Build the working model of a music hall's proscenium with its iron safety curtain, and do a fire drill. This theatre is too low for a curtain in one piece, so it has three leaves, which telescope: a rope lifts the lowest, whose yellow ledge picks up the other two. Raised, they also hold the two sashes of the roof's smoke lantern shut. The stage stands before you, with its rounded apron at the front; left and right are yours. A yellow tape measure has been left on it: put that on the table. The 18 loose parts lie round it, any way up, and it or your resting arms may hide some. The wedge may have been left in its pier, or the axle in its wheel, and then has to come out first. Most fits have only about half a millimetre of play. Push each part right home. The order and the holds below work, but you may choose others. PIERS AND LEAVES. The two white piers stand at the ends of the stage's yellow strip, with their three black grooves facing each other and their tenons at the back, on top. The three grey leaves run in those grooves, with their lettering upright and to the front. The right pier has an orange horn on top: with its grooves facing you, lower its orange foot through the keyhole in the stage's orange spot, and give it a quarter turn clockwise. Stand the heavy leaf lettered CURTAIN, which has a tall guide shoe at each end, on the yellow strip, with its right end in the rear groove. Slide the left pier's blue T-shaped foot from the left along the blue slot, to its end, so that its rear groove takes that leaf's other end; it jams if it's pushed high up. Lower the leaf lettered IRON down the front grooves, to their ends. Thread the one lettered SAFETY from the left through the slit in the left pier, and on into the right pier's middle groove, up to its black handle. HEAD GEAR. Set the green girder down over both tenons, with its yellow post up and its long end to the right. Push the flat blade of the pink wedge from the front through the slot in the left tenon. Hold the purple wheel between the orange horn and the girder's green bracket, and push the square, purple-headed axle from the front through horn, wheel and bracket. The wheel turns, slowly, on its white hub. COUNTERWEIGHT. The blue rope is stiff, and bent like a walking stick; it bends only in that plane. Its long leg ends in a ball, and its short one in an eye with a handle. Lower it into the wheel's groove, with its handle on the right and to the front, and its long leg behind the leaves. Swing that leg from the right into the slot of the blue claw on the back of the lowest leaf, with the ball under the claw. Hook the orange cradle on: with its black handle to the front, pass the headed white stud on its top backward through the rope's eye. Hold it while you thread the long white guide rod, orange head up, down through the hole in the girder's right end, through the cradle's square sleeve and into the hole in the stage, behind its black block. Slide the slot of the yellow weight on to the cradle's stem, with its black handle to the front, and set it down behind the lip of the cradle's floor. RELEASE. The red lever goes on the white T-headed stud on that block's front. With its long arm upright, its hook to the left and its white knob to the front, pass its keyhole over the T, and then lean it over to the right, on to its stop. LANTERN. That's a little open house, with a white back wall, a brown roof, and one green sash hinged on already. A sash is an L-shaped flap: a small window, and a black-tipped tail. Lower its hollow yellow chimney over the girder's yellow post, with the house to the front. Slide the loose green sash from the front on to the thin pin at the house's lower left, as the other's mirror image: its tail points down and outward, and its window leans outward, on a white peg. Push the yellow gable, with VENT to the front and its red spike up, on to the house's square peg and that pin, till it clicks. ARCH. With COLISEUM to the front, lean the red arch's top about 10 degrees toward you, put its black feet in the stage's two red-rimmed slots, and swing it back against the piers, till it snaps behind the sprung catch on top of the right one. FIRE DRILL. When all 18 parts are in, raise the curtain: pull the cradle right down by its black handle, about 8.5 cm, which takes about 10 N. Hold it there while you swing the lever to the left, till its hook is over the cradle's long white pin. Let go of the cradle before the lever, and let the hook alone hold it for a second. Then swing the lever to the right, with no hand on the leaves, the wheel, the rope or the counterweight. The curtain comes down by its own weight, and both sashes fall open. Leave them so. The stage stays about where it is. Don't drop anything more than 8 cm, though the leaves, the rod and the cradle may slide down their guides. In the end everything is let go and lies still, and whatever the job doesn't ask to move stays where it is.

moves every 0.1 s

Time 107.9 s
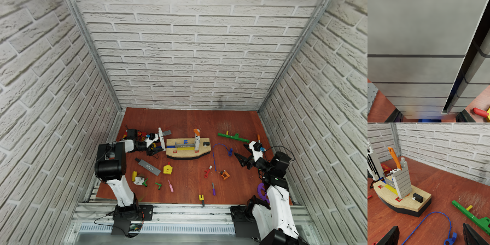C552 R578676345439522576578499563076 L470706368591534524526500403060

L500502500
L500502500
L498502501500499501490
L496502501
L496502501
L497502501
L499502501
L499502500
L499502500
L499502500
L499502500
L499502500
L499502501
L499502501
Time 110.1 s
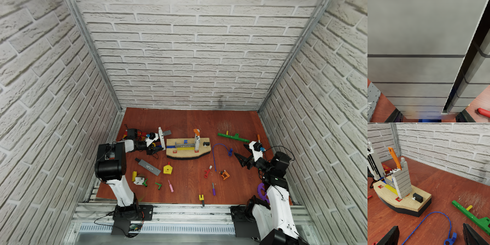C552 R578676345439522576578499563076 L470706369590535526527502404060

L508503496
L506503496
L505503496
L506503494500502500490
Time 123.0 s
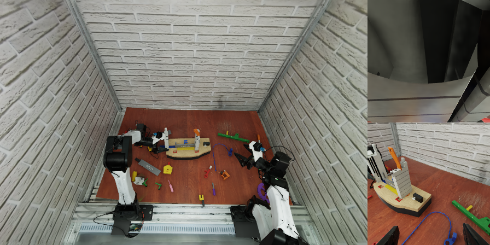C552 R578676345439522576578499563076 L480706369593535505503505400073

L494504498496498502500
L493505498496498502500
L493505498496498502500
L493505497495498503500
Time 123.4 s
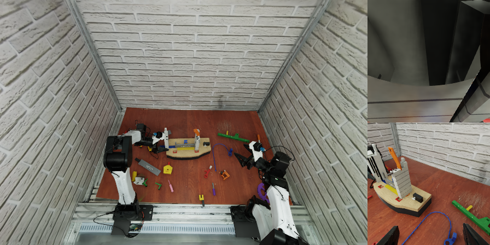C552 R578676345439522576578499563076 L480706369593535505503505400073

L493505497495498503500
L495505497496499503500
L497505498497499503500
L498504499
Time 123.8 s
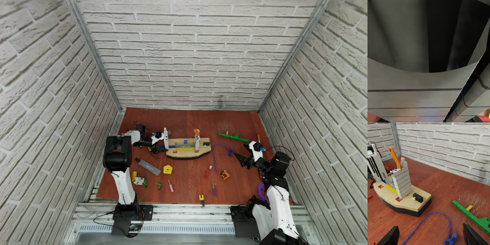C552 R578676345439522576578499563076 L479706369593536505504502400073

L499503499
L499502500
hold
hold
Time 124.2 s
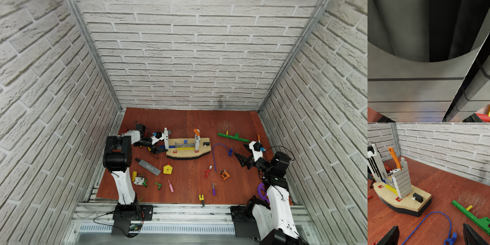C552 R578676345439522576578499563076 L478707369592538505505501400073

hold
hold
hold
L488496499
L476491499500499499500
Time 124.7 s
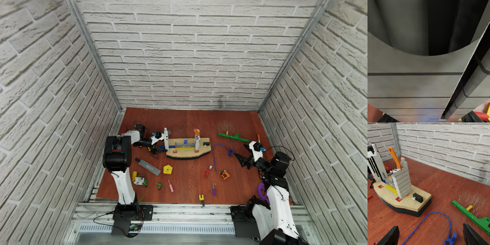C552 R578676345439522576578499563076 L477707368592538505506500400073

L473494500501501498460
L477500501501503496460
L492508497500505496460
L503512493498506495466
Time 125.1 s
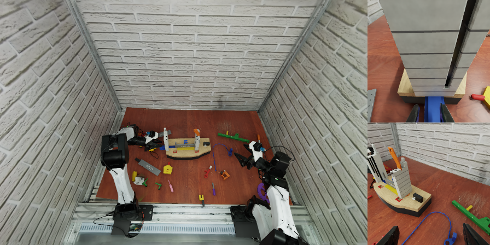C552 R578676345439522576578499563076 L469706369592538506505501400014

L508507494499504496476
L509504498500503496500
L509503500501502496500
L509504501500501496500
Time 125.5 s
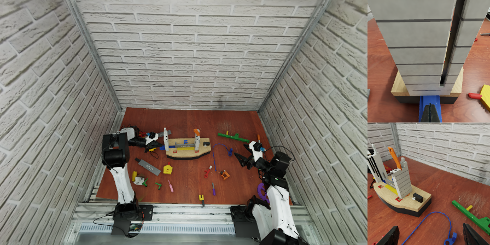C552 R578676345439522576578499563076 L469708368593538504504501400000

L512504501500501496500
L513505501500501496500
L515504500499500496500
L515503501499500496500
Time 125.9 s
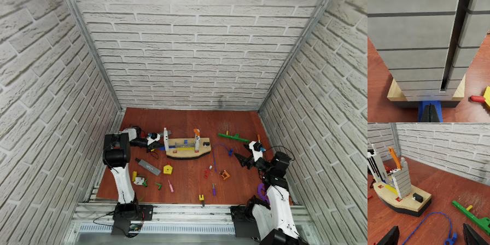C552 R578676345439522576578499563076 L472709368593538503503501400000

L516500502500500496500
L517496503501500496500
L517495503502500496500
L517493503502500496500
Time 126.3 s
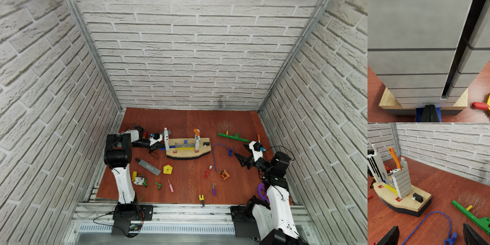C552 R578676345439522576578499563076 L475711368593538503504499400000

L514493503503501496500
L515493503503501496500
L514493502502501496500
L514493501502501496500
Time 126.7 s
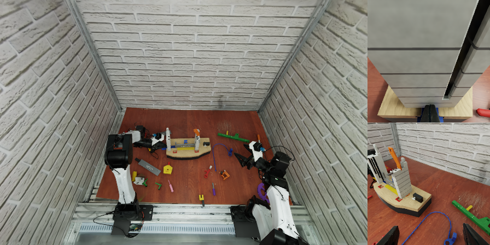C552 R578676345439522576578499563076 L478711369593537503504499400000

L515493501502501496500
L515493500502501497500
L515493500502501497500
L512493501503502497500
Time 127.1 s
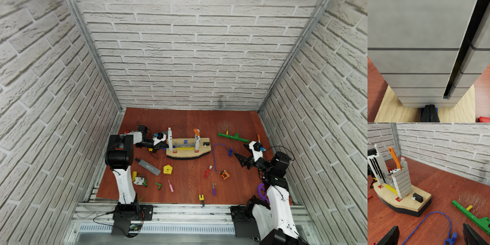C552 R578676345439522576578499563076 L480711369593537504504499400000

L509493501503501497500
L507493501503501497500
L506493500503501497500
L506493500503502497500
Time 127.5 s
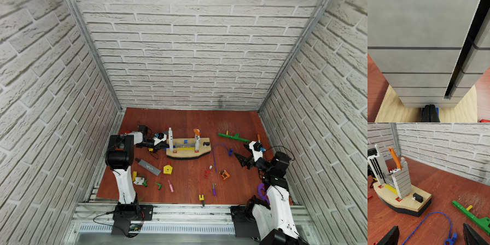C552 R578676345439522576578499563076 L481711369593537504505499400000

L506493500503502497500
L505493500502502497500
L504493500502501497500
L503494500502501498500
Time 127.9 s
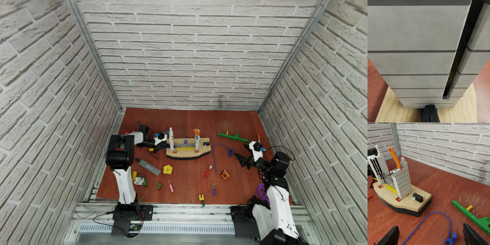C552 R578676345439522576578499563076 L482710369593536503503500400000

L502495501
L501498500
hold
hold
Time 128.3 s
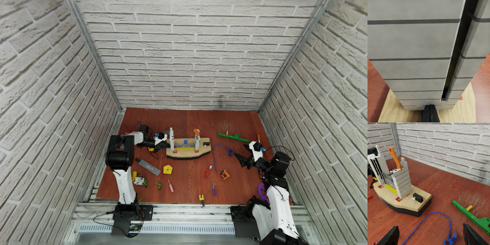C552 R578676345439522576578499563076 L483709369594535503503501400000

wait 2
L501501501
L504501501
L506501501
L508501500
L508501500
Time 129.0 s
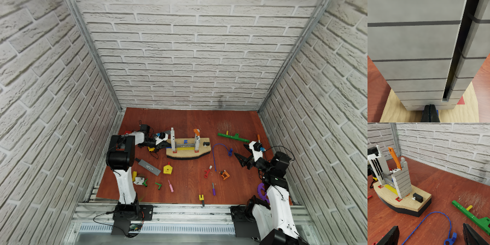C552 R578676345439522576578499563076 L485709369594534503502502400000

L507501500
L507501500
L508502500
L510502500
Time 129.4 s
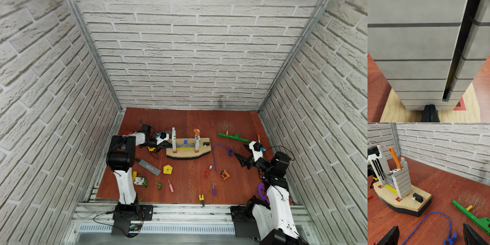C552 R578676345439522576578499563076 L486709369594534503503501400000

L510502500
L507503500
L507503500
L506502500
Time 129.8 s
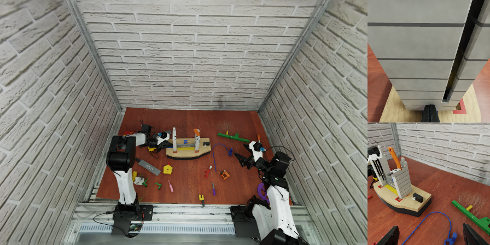C552 R578676345439522576578499563076 L487709369594534504504500400000

L506502500
L507502500
L507502500
L506502500
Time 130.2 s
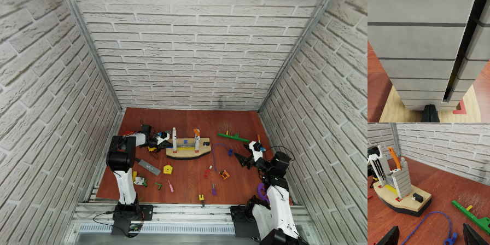C552 R578676345439522576578499563076 L487709369594534504504499400000

L506502500
L506502500
L506502500
L506502500
L506502500
L506502500
L492500489497502502500
L478498479493503503500
L468499482488502510500
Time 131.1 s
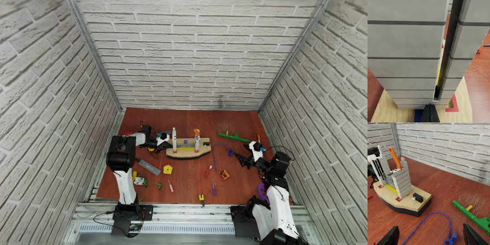C552 R578676345439522576578499563076 L485708366594535500502497400000

L461499491485500517500
L457504501482498528540
L457511502477498536540
L456516504474498543537
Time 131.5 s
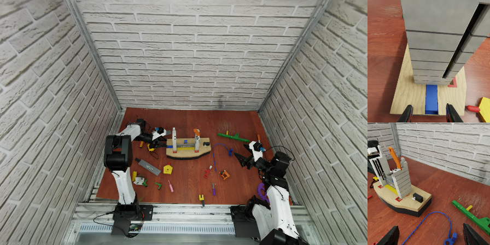C552 R578676345439522576578499563076 L476703371584554500505491401042

L453519506471498548513
L451521509472496550507
L449520511475495552500
L452519513480494551500
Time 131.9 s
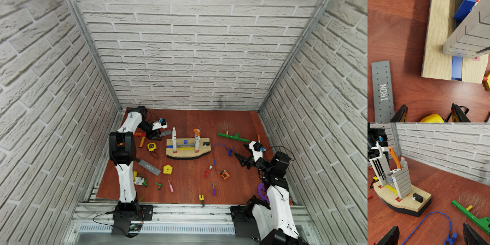C552 R578676345439522576578499563076 L467703383554584495515484402052

L453517517485493550500
L456518521491491545500
L460519524496491541500
L465521521499491534500
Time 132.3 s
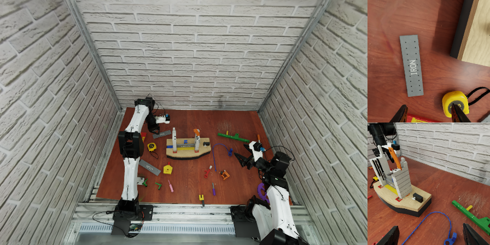C552 R578676345439522576578499563076 L461704395521598499525494403052

L470522520500492529500
L477526514499494521500
L483529512500496515500
L485533501496497510500
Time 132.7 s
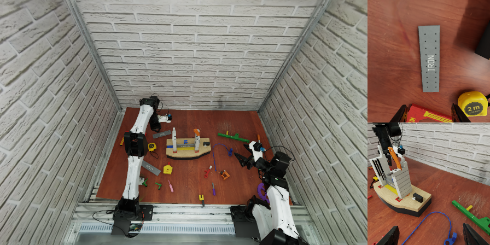C552 R578676345439522576578499563076 L460707400507600504529502404052

L486534496495498508500
L486524497496498506500
L486514499498498506500
L487505502500498505500
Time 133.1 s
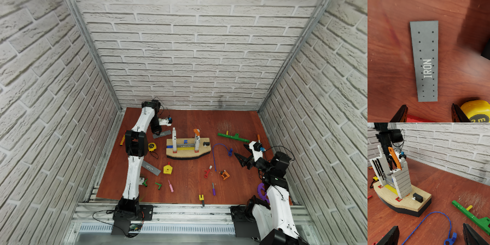C552 R578676345439522576578499563076 L459714399505600500529498404052

L487504500499498506500
L486504499498498506500
L486504499498498506500
L488504498498499505500
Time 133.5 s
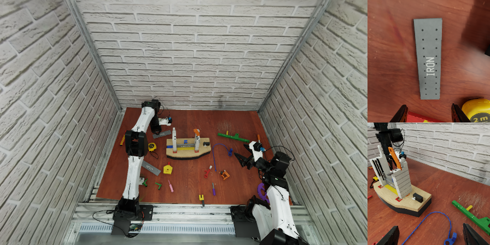C552 R578676345439522576578499563076 L458714400502600501529500404052

L492505498498499503500
L495507497498499502500
L497506497
L498506497
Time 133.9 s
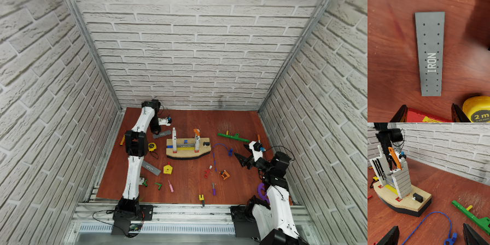C552 R578676345439522576578499563076 L457714400500600501530501404052

L499506498
L499505499
L499503500
L500503500
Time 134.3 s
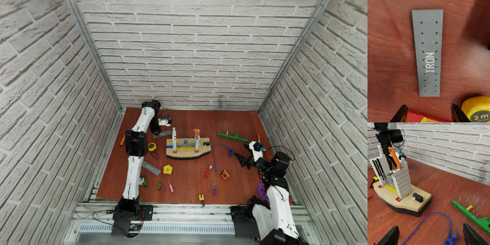C552 R578676345439522576578499563076 L457715399500600500530500405052

L500502500
hold
hold
hold
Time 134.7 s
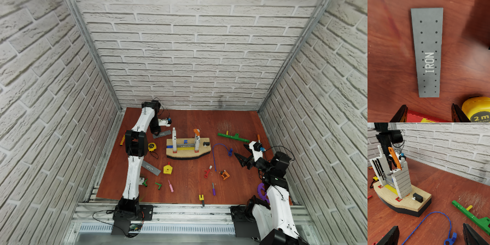C552 R578676345439522576578499563076 L457715399500600499530499405052

hold
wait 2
L497508500499500500500
L494515501499499500500
L493520501
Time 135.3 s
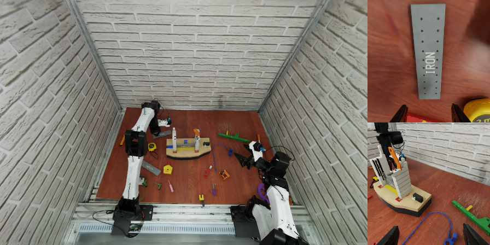C552 R578676345439522576578499563076 L456718399499600498531499405052

L494516502499498500500
L498513503
L501510504
L502509503
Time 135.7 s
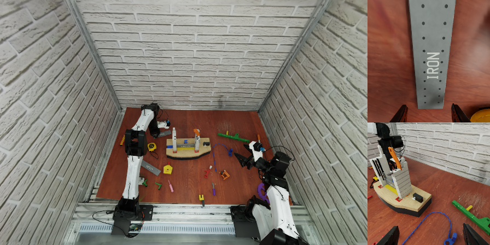C552 R578676345439522576578499563076 L454723399499600497532497405052

L501506502
L501505502
L501506502
L501504502
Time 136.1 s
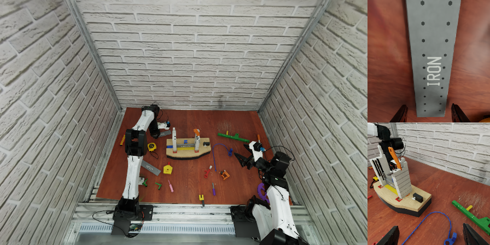C552 R578676345439522576578499563076 L454725399499600497532497405052

L501503502
L501503502
L501502501
hold
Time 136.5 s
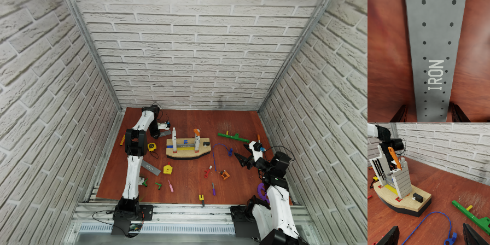C552 R578676345439522576578499563076 L454727399499600497532498405052

hold
hold
hold
hold
L501500500501501500460
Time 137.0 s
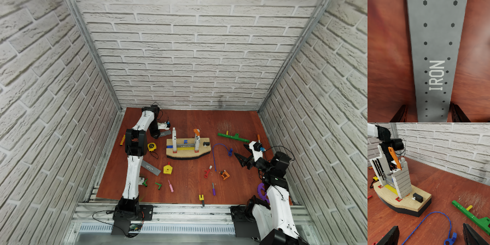C552 R578676345439522576578499563076 L454727400499600498532498405044

L501500500501501500460
L501499500501501500465
L501499500500501500465
L501499500500501500465
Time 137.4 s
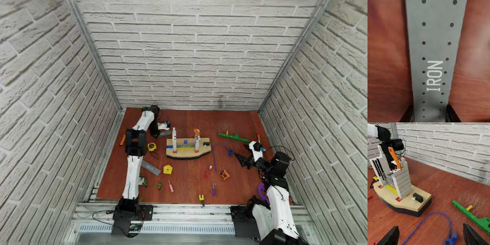C552 R578676345439522576578499563076 L454727400499600498532498405036

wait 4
L499488493497500501490
L498476486494501501490
L500465489497501503490
L503457496503502504490
L508447498510502505490
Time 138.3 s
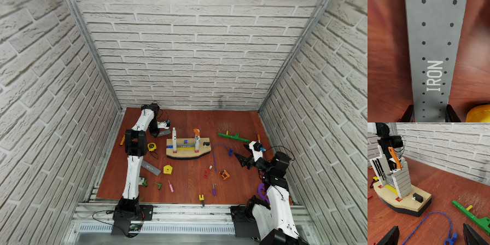C552 R578676345439522576578499563076 L454721397498600495532496405036

L514433497515502506490
L522415495522499502490
L528406495528494499490
L531408492530487490490
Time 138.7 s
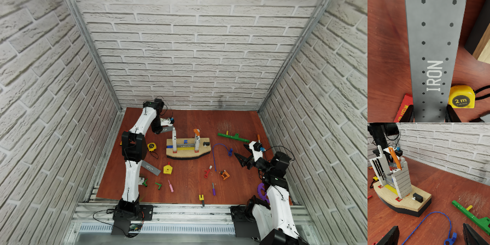C552 R578676345439522576578499563076 L462701393496599511530512405036

L533412493530481483490
L533416497532480476490
L535416500533480470490
L532415501539487471490
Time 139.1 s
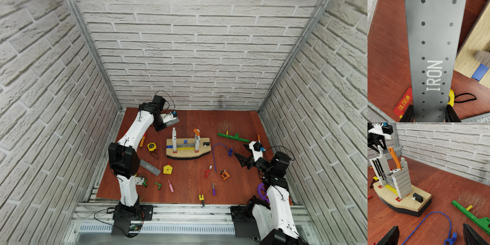C552 R578676345439522576578499563076 L471680387510593536547528416036

L531410503545494474490
L528413501551502485490
L527415500556507494490
L520425498557505502490
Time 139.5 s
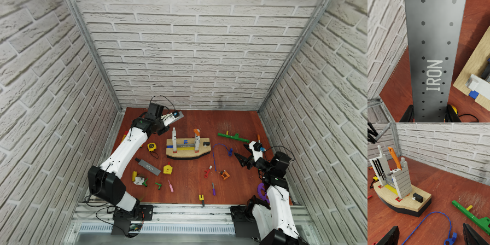C552 R578676345439522576578499563076 L479664379523571567548552429036

L513431498558502507490
L508433497558496508490
L504431494559491506490
L501436488557485504490
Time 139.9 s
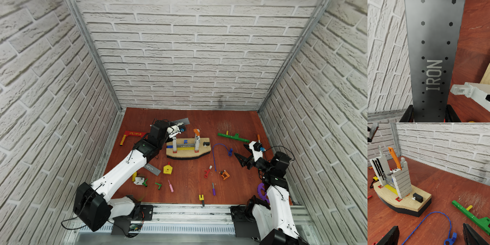C552 R578676345439522576578499563076 L485661373522544587536579451036

L498441482555481502490
L499458482546479504490
L499472482537478507490
L499482488527478510490
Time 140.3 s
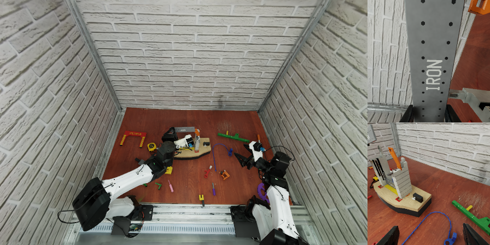C552 R578676345439522576578499563076 L492663366511510599520597488036

L500493491518480512490
L500493494514482510490
L501492495511485507490
L502497497509490502490
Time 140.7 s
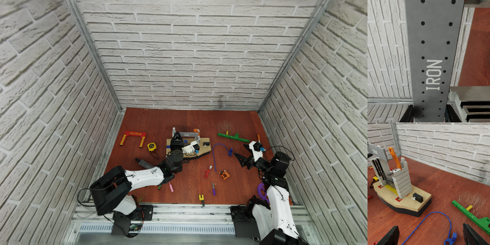C552 R578676345439522576578499563076 L496670364500503600501600497036

L504503498506494499490
L501505499505496496490
L500507500504498495490
L497498500504498493490
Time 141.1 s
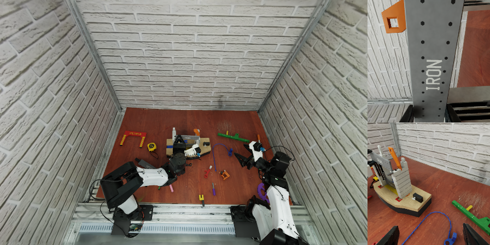C552 R578676345439522576578499563076 L498676364498502600495600498036

L497493500504498493490
L497492500503498494490
L497492500503498494490
L497492500503498494490
L497492500503498494490
L497492500503498494490
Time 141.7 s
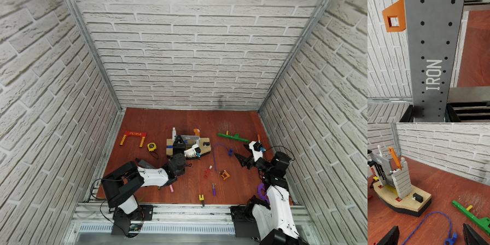C552 R578676345439522576578499563076 L498676364497502600496600498036

L498492500503498495490
L498493500502499496490
L499496500502499497490
L500497500
